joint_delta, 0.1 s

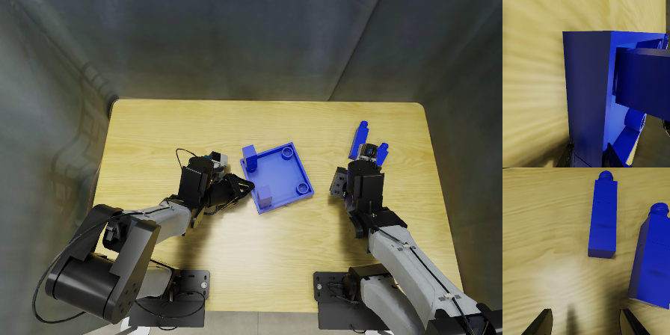R joints 8 64 18 -1 16 16, 284 -237 54, 69 -18 -70, -25 -97 0, 54. L joints -19 90 18 25 37 -56, 250 37 23, 33 -74 -58, 20 -54 81, 23. Camera 39 25 781, 33 1 -94, 1 -100 0

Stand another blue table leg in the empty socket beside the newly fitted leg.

R515583467605556554497 L497506494488480500498
